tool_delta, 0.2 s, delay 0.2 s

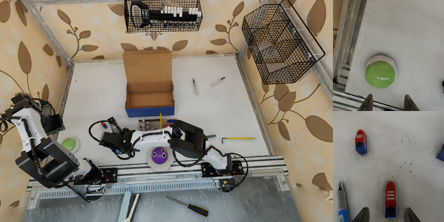R -251 839 319, -38 73 56, 85 3 53, 40. L -506 746 309, -6 99 15, 92 0 40, 38. Camera 889, -1 88 48, 100 1 0

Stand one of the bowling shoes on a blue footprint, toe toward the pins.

R496503512499504499499 L502499499501502500501
